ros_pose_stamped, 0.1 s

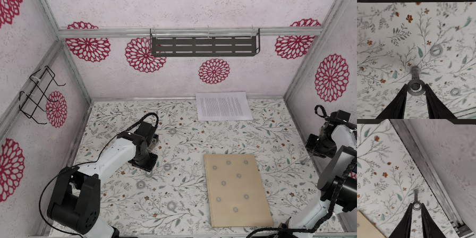R 337 -518 91, 22 -14 -97, -53 -84 0, 18. L 288 189 81, 16 -7 -98, -38 -93 1, 36. Camera -123 56 882, 64 0 -77, -1 -100 -1
right_pose: {position: {x: 0.3371, y: -0.5180, z: 0.0909}, orientation: {x: 0.952, y: -0.276, z: 0.124, w: 0.038}}
right_gripper: {position: 0.0184}
left_pose: {position: {x: 0.2876, y: 0.1889, z: 0.0813}, orientation: {x: 0.977, y: -0.192, z: 0.087, w: 0.021}}
left_gripper: {position: 0.0360}

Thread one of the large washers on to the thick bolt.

right_pose: {position: {x: 0.3330, y: -0.5134, z: 0.0823}, orientation: {x: 0.955, y: -0.272, z: 0.113, w: 0.032}}
right_gripper: {position: 0.0119}
left_gripper: {position: 0.0294}
